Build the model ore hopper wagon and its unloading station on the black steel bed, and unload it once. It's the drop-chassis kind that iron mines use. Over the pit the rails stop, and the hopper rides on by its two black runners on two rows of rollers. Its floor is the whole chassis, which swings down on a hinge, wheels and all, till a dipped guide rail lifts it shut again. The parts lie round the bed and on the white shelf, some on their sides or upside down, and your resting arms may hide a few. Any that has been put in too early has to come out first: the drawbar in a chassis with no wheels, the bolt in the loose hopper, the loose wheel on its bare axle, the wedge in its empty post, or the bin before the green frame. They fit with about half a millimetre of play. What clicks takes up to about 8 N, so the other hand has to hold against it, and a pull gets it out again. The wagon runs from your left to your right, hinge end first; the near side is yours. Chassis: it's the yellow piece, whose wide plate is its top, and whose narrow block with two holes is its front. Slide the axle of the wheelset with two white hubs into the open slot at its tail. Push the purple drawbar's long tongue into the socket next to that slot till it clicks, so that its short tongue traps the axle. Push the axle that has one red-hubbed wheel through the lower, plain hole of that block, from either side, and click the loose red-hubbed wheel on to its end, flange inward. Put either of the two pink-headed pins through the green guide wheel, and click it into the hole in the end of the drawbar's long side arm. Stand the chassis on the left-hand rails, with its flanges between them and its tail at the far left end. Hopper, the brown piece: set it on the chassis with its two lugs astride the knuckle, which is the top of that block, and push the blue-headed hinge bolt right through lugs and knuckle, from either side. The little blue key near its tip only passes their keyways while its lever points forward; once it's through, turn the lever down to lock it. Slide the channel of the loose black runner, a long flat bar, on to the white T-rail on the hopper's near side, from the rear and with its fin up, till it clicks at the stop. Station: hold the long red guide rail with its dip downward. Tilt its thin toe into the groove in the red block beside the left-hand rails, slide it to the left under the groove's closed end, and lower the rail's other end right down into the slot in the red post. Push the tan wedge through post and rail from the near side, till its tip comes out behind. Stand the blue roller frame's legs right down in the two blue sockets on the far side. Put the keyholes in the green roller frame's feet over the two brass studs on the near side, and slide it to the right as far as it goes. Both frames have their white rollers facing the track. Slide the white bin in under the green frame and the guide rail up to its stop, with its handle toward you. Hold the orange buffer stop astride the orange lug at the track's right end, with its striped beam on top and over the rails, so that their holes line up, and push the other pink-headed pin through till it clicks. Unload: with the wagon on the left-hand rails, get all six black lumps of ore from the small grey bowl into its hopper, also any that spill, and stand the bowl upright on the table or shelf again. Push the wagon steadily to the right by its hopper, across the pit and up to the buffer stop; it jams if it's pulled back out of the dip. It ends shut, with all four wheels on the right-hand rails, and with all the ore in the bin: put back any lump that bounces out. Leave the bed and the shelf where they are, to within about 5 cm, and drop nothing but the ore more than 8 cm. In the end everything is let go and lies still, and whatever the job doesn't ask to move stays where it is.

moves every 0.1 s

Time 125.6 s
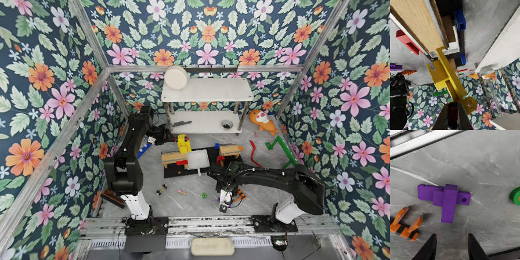C551 R546714317501600502404501529047 L479673374565574516498481598013

R518479490494500490540
R525472486492500487533
R524465486493501489513
R522461486493501490507
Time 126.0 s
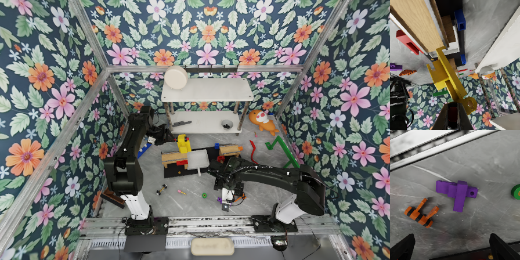C551 R549704316509600498405509529089 L479673374565574516498481598013

R517464489495502493500
R511463491496505496500
R508463492496509498500
R505468493496509499500
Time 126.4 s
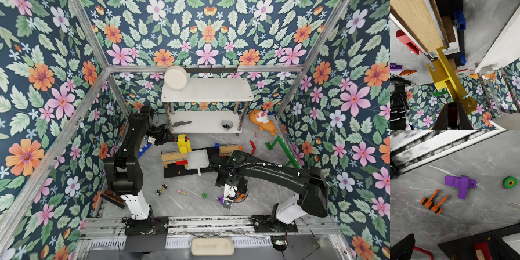C551 R550692316509600498406509533089 L479673374565574516498481598013

R503471493495515501500
R503476493494520500500
R497484495494525502500
R492491499494527504500
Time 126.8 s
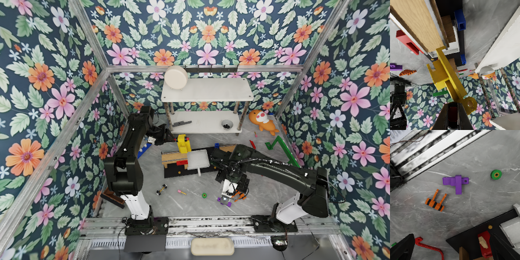C551 R548684315505600495413506548089 L479673374565574516498481598013

R488500502494528505500
R484504504494529506500
R484505504493528505500
R486506503492528504500
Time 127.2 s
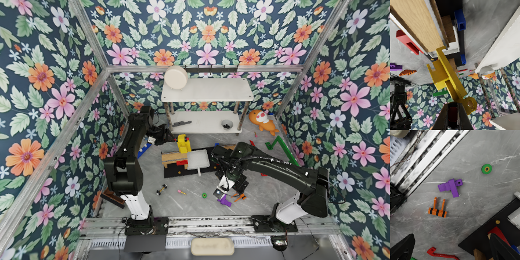C551 R546683315499600491428506569089 L479673374565574516498481598013

R488506503491528503500
R489506502491528502500
R489506501491527501500
R489506501490527501500
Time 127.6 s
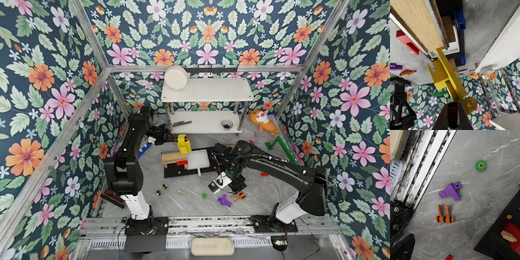C551 R545684315497599486448510585089 L479673374565574516498481598013

R490506502490527501500
R490505502490527501500
R489505502490527501500
R489505502490527501500
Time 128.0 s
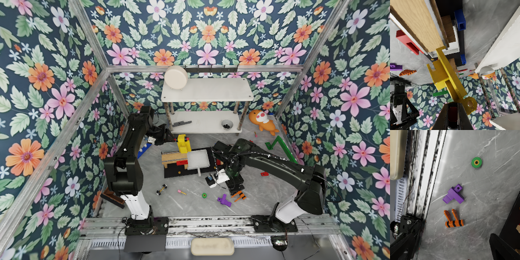C551 R544684316494598481471517594089 L479673374565574516498481598013

R489505502489527500500
R489504502489527500500
R489504502489526500500
R489504502489526500500
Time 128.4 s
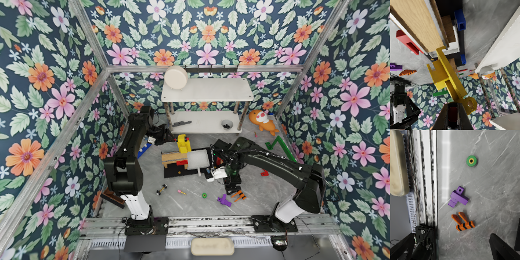C551 R543684316491596475496524597089 L479673374565574516498481598013

R489504503489526499500
R489504503488526499500
R489503503488526499500
R489503503488526499500
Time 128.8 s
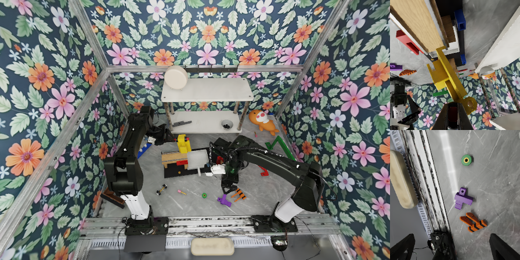C551 R542685316487595470520532593089 L479673374565574516498481598013

R489502503488526499500
R489503503488526499500
R489503503487526498500
R489503503487526498500
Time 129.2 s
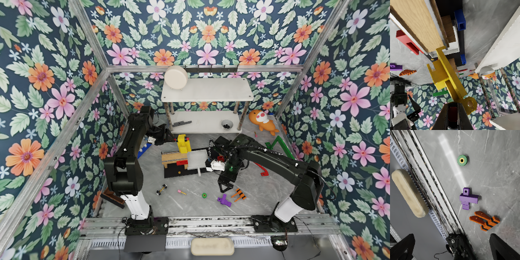C551 R541685317483593466543538582089 L479673374565574516498481598013

R489503504487526498500
R490502504487525498500
R490502505487525498500
R489502505486525498500
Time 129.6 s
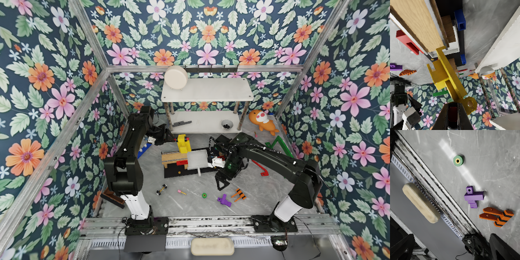C551 R541685317479590462563542565089 L479673374565574516498481598013

R489501505486525498500
R489501505486525498500
R489500505486525498500
R490501505486525498500
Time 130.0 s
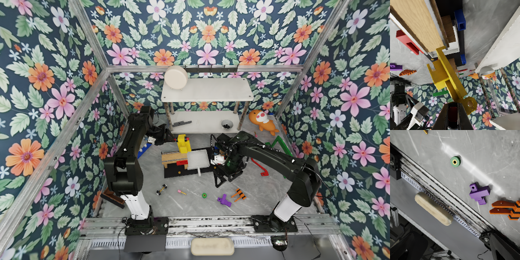C551 R540684318475587458579544544089 L479673374565574516498481598013

R489501505485524497500
R489501506485524497500
R489502506485524497500
R490501506485524497500
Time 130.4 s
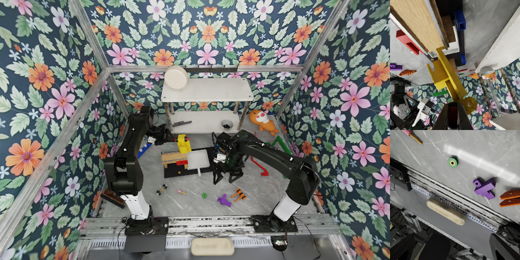C551 R539684319470584455589542520089 L479673374565574516498481598013

R491500507485524497500
R490501507484524497500
R490501507484523497500 L500500498500501500490
R490501507484523497500 L500501495499502500490
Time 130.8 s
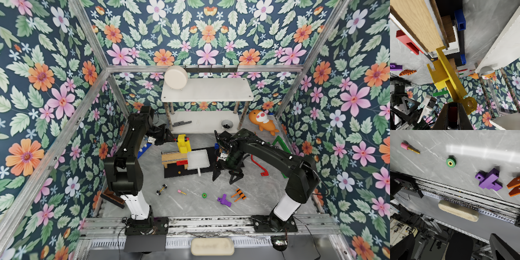C551 R538684320465580452593537494089 L479673374565574516498481598013

R490500507485522497500 L507501482498508501490
R491500508485521497500 L513500469497514502490
R491501507487517498500 L515499465497515502490
R491501508487517498500 L519497458497518503490
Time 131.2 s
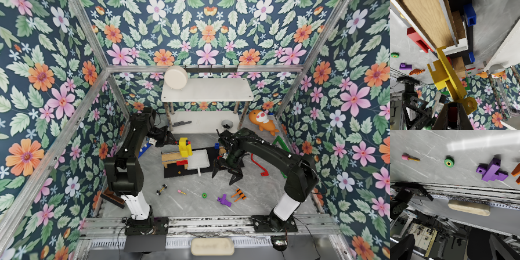C551 R537683321461577450592529473089 L481673368566575508508482598013

R491500507486518498500 L521496454498520504490
R492500507488515499500 L516498461498517503490
R492500508487516499500 L517499460498518504490
R492500508486517498500 L517500459498519505490
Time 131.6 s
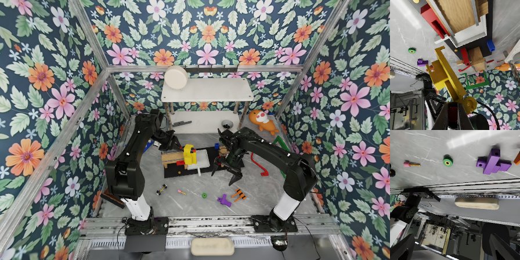C551 R537683322457575449588521458089 L489671358565576497526481595013

R492500508488514499500 L513501466498515505490
R492500508488515499500 L515500462498517505490
R492499508487516499500 L516500460498518505490
R493500508488514499500 L511501466498515504490
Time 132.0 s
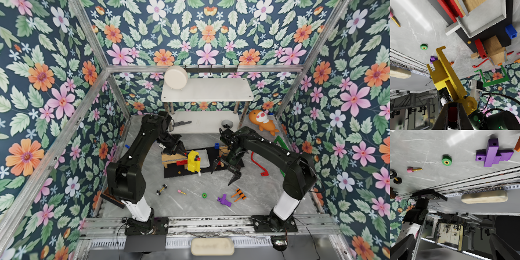C551 R536682323454572448582513444089 L496670349562577487542481589013

R492501509487515499500 L515501465499516504490
R491502511486517499500 L518500464499517504490
R492502510489514500500 L514501471499513504490
R490504514490515501500 L518502469500515504490
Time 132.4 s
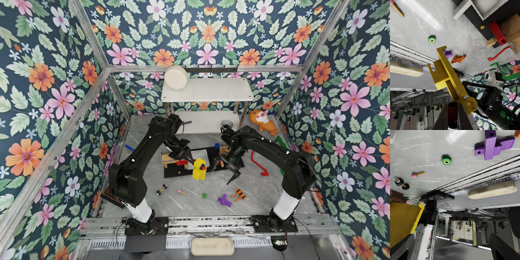C551 R535682325450569449574504433089 L504669341558578478556481580013

R488507516490516501500 L521503470502516503490
R489508515491513502500 L515504476502514503490
R491517515493511503500 L521510484504513501490
R492525515495509503500 L525517494506511500490
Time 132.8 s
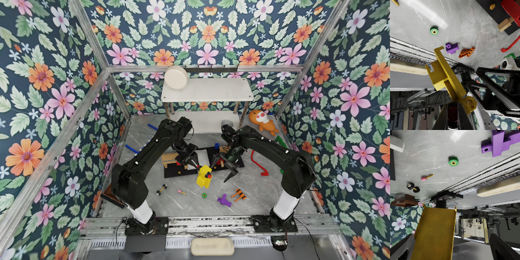C551 R534683329444568452566501425089 L511669334555579472567478571013

R492531517496508503500 L533524499509511499490
R493536514497506503500 L534533503507509499490
R494540510497504504500 L530542510504506500490
R496539506497502504500 L525546515
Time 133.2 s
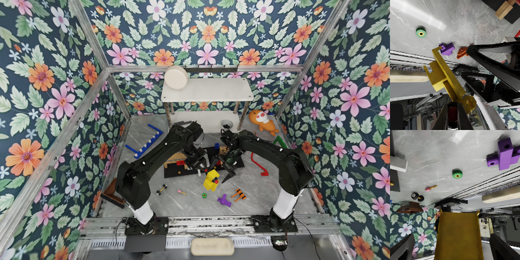C551 R533693331443567453563498422089 L521676333554579471574472561013

R499533499495502502500 L518545514499500503490
R502526495493502500500 L513538510499499504490
R505520490491502499500 L510532506498500504490
R505518490491502499500 L507529504498500504490
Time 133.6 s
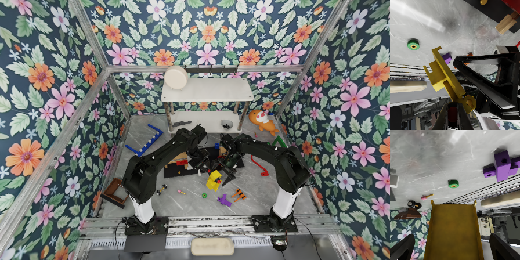C551 R534699329445567451562494422089 L525685336554579471574472562013

R504515492492502500500 L504523502497500504490
R502511495494501501500 L501522498496500505490
R500508498495501502500 L499520495495500506490
R499507499495501502500 L498521493494500507490
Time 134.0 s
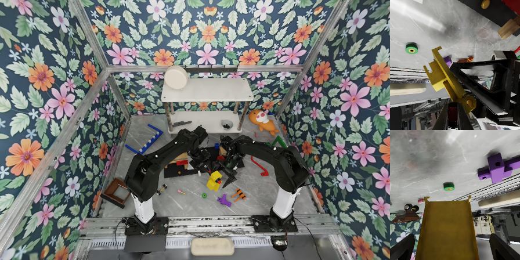C551 R535701328446567449562491422089 L526688337553579470574474562013

R499507499495502502500 L497522492494500507490
R499506499496502502500 L496522492493500508490
R500505499497501502500 L495522492493500508490
R500503499 L496520493494500507490
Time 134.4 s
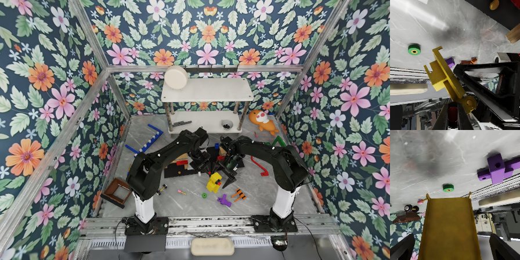C551 R535702328444565448561489422089 L526691336551579468575477562013

R499502499 L496517493495500507490
L496515493495500506490
L496514493495500506490
L496514494495500506490
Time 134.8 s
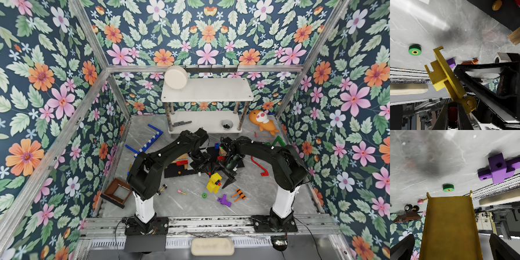C551 R535702328444564447561489421089 L526692336551580467575478562013

L496514494496500506490
L496512494496500505490
L496507495497500504490
L497503498
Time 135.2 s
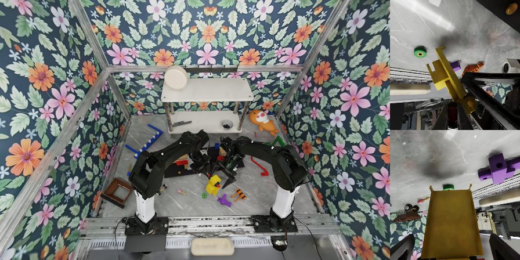C551 R535702328444564447561489422089 L525695334547580464576483563013

hold
hold
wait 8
R498502501501500500500
R496504501503500501500
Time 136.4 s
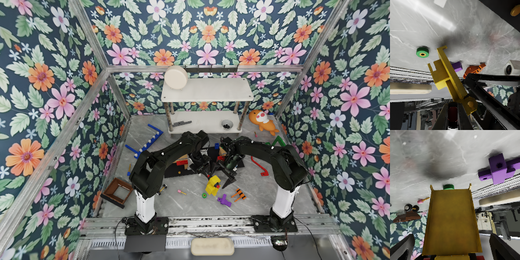C551 R535703328443564448561490422089 L524695334546581463576485563013

R495506500503500501500
R495506500503500501500
R494504499504500501500
R494503499504500500500
